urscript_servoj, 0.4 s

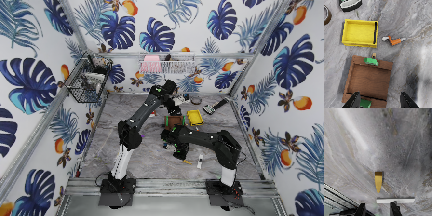R joints 57 109 79 -77 2 -8, 158 -78 67, -15 -27 -95, 91 -42 -2, 30. L joints -35 127 139 -73 24 36, 384 -46 234, 11 -58 -81, -97 -22 3, 49. Camera -137 54 907, 63 0 -78, 1 -100 0
servoj([0.9896, 1.9023, 1.3732, -1.3503, 0.0410, -0.1464]) # right
rq_move(174) # right
servoj([-0.6061, 2.2252, 2.4177, -1.2720, 0.4219, 0.6243]) # left
rq_move(123) # left

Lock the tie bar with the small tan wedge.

servoj([0.9984, 1.9133, 1.3937, -1.3937, 0.0714, -0.1290]) # right
rq_move(170) # right
servoj([-0.5964, 2.2291, 2.4162, -1.2617, 0.3919, 0.6208]) # left
rq_move(121) # left
